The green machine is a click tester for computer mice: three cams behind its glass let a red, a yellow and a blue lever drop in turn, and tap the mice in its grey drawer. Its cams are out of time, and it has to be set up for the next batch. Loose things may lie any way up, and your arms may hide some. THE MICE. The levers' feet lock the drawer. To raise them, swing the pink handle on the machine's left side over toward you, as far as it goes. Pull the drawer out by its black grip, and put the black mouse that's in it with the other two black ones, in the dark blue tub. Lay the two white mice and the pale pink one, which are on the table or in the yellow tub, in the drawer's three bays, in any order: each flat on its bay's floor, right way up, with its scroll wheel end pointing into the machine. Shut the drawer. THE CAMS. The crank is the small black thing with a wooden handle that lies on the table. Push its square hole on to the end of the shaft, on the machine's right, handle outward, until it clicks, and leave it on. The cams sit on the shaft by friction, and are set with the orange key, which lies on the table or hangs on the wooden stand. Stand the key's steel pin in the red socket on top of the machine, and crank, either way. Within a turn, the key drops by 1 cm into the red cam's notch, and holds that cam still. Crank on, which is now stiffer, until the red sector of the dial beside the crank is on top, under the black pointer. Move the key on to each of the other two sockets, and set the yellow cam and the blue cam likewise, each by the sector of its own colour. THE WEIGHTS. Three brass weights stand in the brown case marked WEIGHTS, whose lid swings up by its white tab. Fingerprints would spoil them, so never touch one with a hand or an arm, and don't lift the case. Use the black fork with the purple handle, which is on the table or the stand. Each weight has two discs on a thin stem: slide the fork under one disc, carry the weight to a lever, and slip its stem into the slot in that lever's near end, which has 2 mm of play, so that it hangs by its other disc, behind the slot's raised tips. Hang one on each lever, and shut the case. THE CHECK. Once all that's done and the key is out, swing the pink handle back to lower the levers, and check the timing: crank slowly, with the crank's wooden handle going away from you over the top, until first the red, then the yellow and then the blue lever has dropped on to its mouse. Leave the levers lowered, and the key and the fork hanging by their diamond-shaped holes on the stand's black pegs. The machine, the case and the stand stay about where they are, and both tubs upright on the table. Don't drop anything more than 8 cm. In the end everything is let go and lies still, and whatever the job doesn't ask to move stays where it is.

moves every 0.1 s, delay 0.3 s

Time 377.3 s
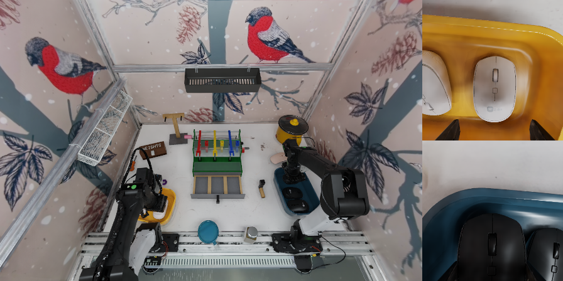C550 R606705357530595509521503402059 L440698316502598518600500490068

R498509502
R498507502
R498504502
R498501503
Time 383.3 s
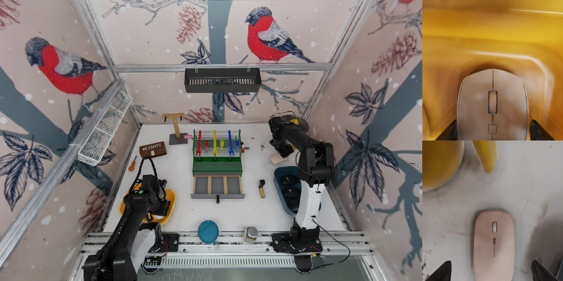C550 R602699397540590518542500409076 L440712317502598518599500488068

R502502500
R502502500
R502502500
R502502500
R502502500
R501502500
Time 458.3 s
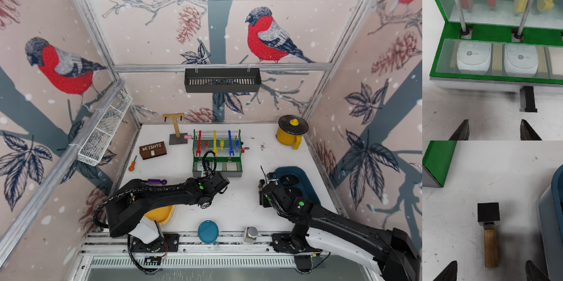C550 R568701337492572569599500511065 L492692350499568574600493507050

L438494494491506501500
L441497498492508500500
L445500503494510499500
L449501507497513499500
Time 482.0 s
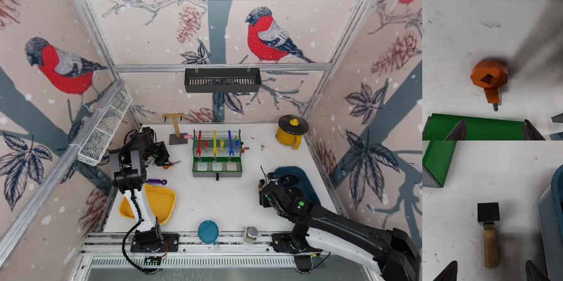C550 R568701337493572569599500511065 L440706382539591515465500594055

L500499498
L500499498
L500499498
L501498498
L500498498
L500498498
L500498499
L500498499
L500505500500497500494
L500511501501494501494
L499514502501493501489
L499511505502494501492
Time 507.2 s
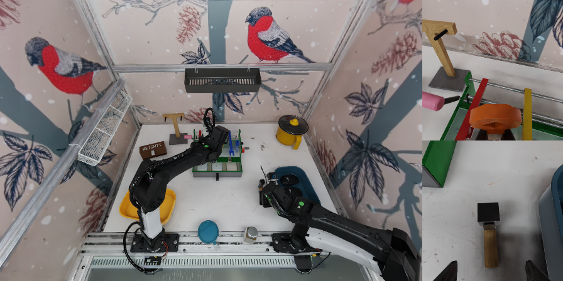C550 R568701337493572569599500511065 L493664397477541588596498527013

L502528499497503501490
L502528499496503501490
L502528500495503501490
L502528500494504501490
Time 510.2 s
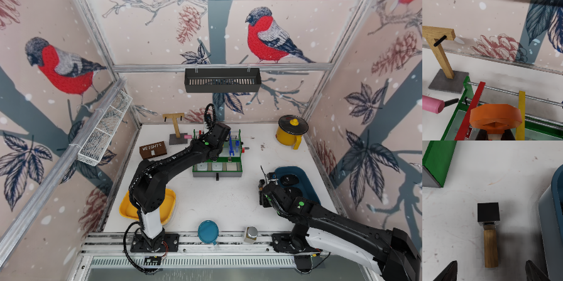C550 R568701337493572569599500511065 L495660397478542588597498525013

L495502500
L495502500
L495502500
L496502499
L497502499
L498502499
L498501499
L498501499
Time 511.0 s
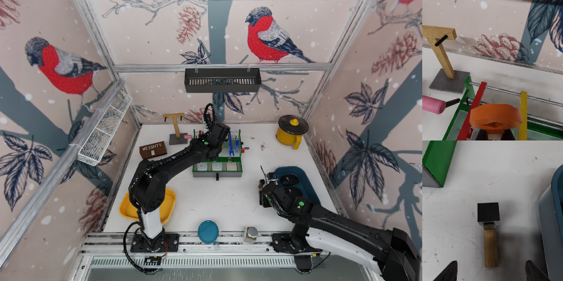C550 R568701337493572569599500511065 L494660397478543587597498526013

L498501499
L498501499
L498501499
L498501499
L498501499
L498501499
L499501499
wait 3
L499502499
L498504500
L498503500
hold
L500496502
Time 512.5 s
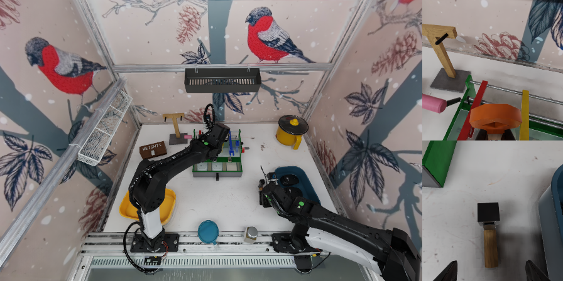C550 R568701337493572569599500511065 L494662396477544587597500526013

L501495502
L501495501
L501495501
L501495501
L501496501
L501496501
L501496501
L501496501
L501496501
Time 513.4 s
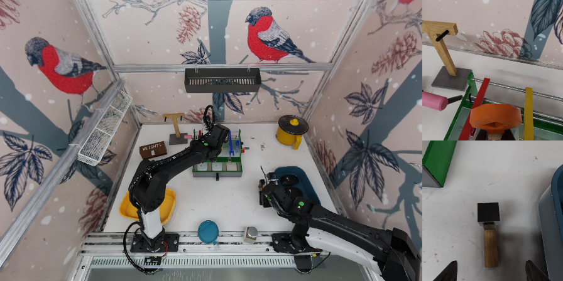C550 R568701337493572569599500511065 L493663396477544587597500526013

L501496501
L501496501
L501496501
L500497501
L500497500
L500497500
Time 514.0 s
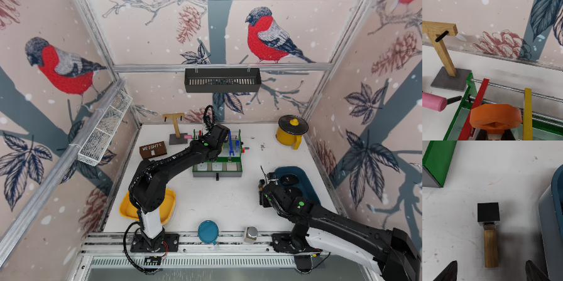C550 R568701337493572569599500511065 L493662397477543587597499526013

L500498500
L500498500
L500498500
L500498500
L500498500
L500498500
L500498500
L500498500
L500498500
hold
L500498500
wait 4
L500502500
L500506500
L500510501
L499514500
L499518500
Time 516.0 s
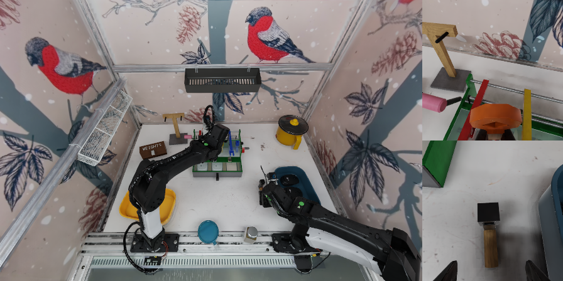C550 R568701337493572569599500511065 L493662397477543588597498526013

L500518500
L500518501
L500515501
L500516501
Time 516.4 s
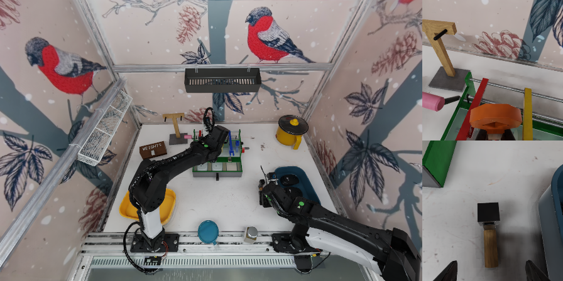C550 R568701337493572569599500511065 L493664397477542588597498526013

L501518501
L501520501
L501521501
L501520501
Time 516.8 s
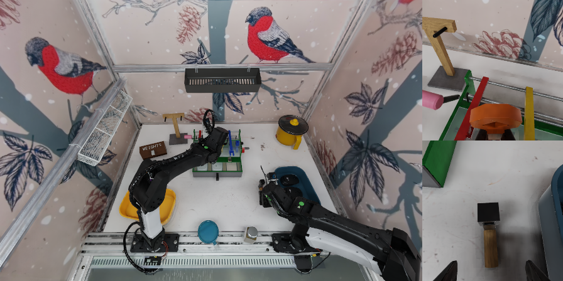C550 R568701337493572569599500511065 L493666397477542588597498526013

L501518501
L501517501
L501517501
L501517501
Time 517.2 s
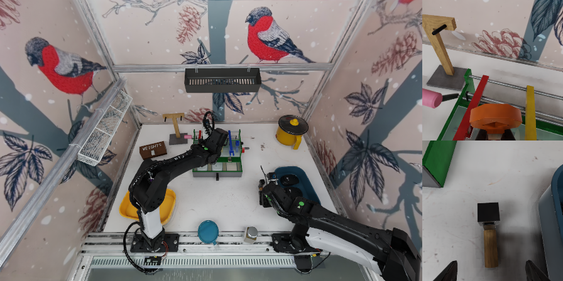C550 R568701337493572569599500511065 L493667397477541588596497526013

L501515501
L501511501
L500505500
hold
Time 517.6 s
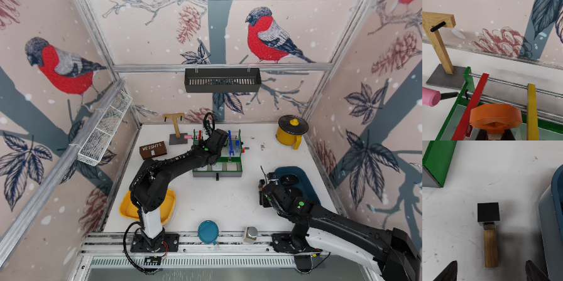C550 R568701337493572569599500511065 L493670397477542588597499526013

hold
R499512502500497500493 L500501500500500500540
R499524504500494500493 L500501500500500500540
R498530506499493500486 L500501500500500500540
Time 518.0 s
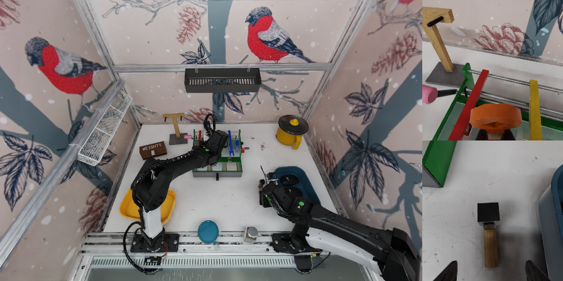C550 R568701337492572569599500511064 L493671397477542588597499526019

R494527507500492501487 L500502500499500500532
R489519509502493502492 L500503501496511501526
R488515510503494504500 L500503502494521501510
R489507508503496504500 L501501502491530501500
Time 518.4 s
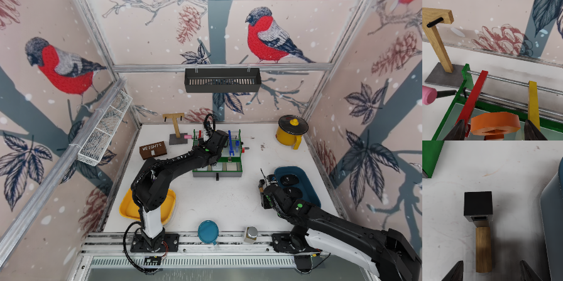C550 R570709338493573568599497513048 L493670397477542588597498526073

R491501507503497504500 L506490502493535499500
R492497504503497504500 L512488500492539499500
R495500501501498502500 L517490498492542500500
R497502500 L520491496493544501500
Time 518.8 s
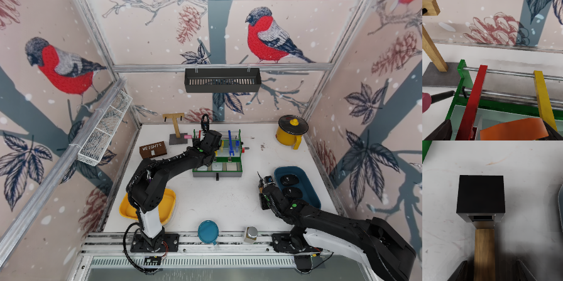C550 R568714340490573568599498516046 L490674399492549587600502508083

R498502499 L519492493494545501500
R498502499 L519489491497545500500
R498502499 L520484491499546499500
R498502499 L521481490501546498500
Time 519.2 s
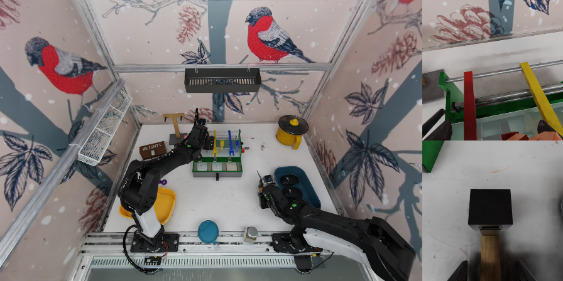C550 R567713341489572568599499517046 L490676400524559578595502469083

R498502499 L520482490502546497500
R498502499 L516489491502545498500
R499502500 L512494492501544498500
R499502500 L508497493501533499500
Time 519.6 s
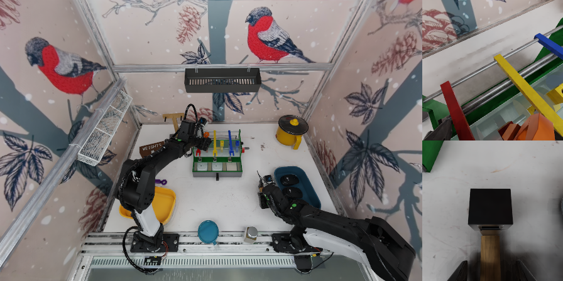C550 R567713341489572568599499517046 L492673399550559564579500438083

R499502499 L506501490499521499500
R499502499 L506505486497513499500
R499502498 L507504488496508499500
R499502499 L506501491497506498500
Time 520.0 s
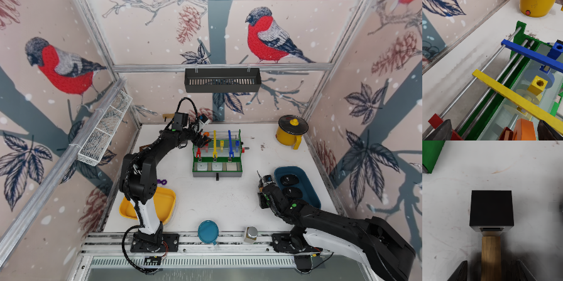C550 R567713341489572569599499517046 L493671401567557548556504417083

R499502499 L505497493498505497500
R499502499 L505496494498504497500
R499502499 L505496494498504497500
R499502499 L505497495498504497500
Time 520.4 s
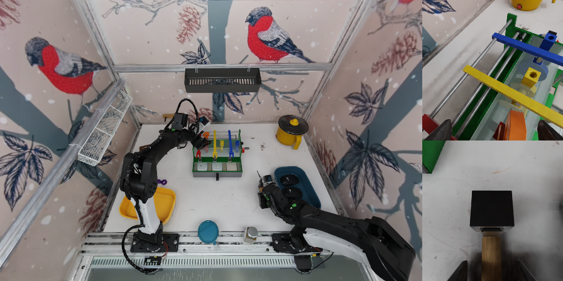C550 R567713341489572569599499517046 L494673399568558544553503415083

R499502499 L505497495498504497500
R500502499 L505496495498503497500
R500502499 L505496495498503497500
R500502499 L505496495498503497500
R500502499 L505497495498503498500
R500502499 L504497495498503498500
L504497495498503498500
L504496496499503498500
L504496496499503498500
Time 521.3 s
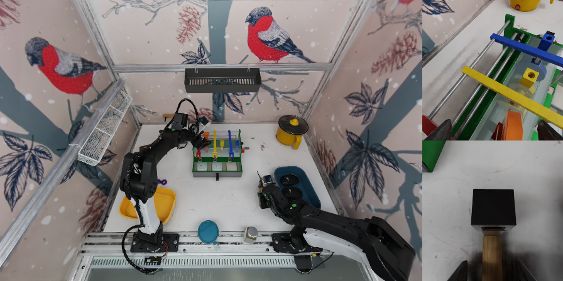C550 R567713340488572568598499518046 L494673399569558544552502415083

L504496496499503498500
L504496497499503498500
L504496497499503498500
L504496497499503498500
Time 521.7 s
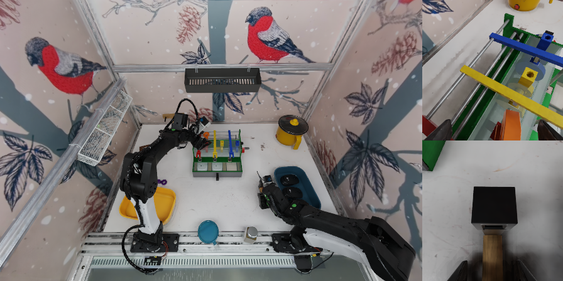C550 R567713340488572568598499518046 L494673398569558543552502414083

L504496497499502498500
L503496497499502498500
L503496498
L503496498
L502496498
L503496499
L502496499
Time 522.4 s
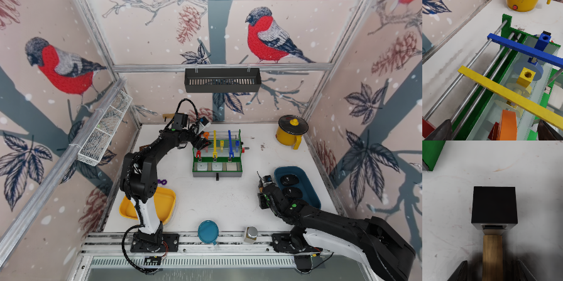C550 R567713340488572568598499518046 L494673398570558542551501414083

L503496499
L503496499
L502496499
L502496499
L503496499
R500500500500500500492 L502496499500502499492
R500500500500500500492 L502496499500502499492
R500500500500500500484 L502496499500502499484
R500500500500500500484 L502496499500501499484
R500500500500500500484 L502496499500501499484
R500500500500500500484 L502496500500501499484
R500500500500500500487 L502496500500501499486
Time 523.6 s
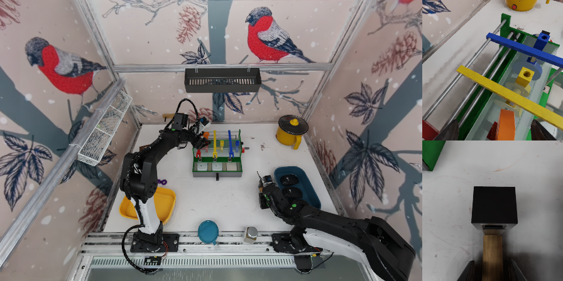C550 R567713340488572568598499518025 L495673398570558542551501414062

R500500500500500500488 L502496500500501499493
R500500500500500500493 L502497499
R500500500500500500493 L502498499
R500500500500500500493 L501498499
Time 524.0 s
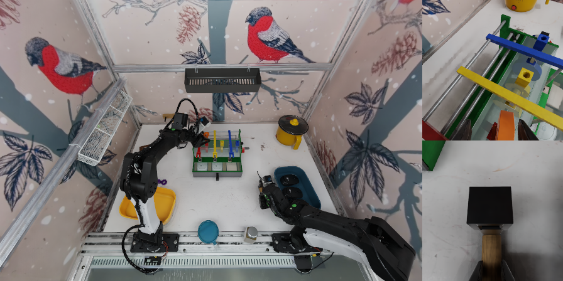C550 R567713340488572568598499518017 L495672398570558542551501414044

L501498499
L502500498
L503502497500501498500
L503502497
L503502497
R500486500 L503502497
R500472500 L502503497
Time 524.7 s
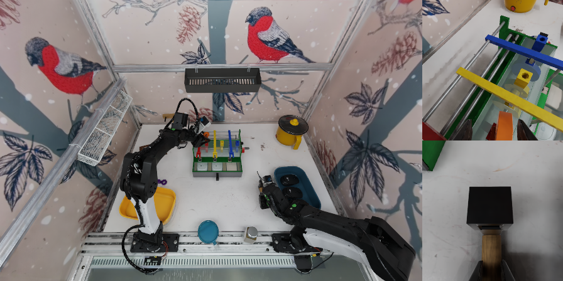C550 R567713340488572568598499518017 L495672398571557541550501413044

R499456501501499500490 L502502498
R498445503 L502501498
R503451513502488495490 L502500498
R508461522503477490490 L502501498
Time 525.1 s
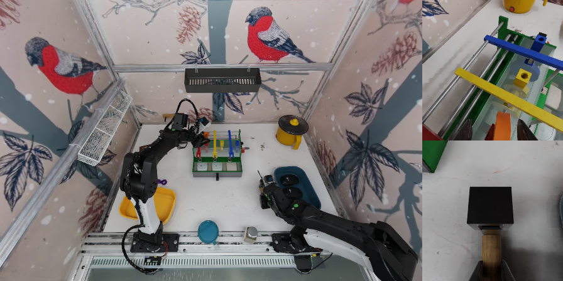C550 R567707341487571569598501518017 L495673398571557541550500413044

R509472533506465487490 L502501498
R498474538510453486490 L501501498
R487470545514445488490 L501501498
R481466549518440489490 L502501498
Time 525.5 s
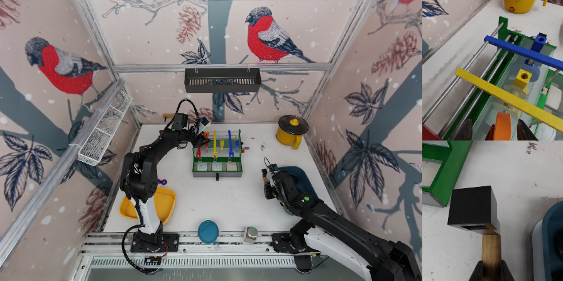C550 R572694348484569571597496525017 L495672398571557541550501413044

R480458552523439491490 L502501498
R481455551525439492490 L502501498
R484456550525440492490 L501501498
R487461545522441492490 L501501498
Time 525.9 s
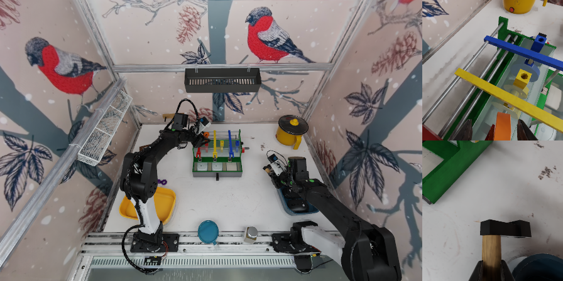C550 R575692363464571561576484563017 L495672398571557541550500413044

R488471540518445492490 L501501498
R488478534515448493490 L501500498
R486491526509460497490 L501500498
R486500519504472500490
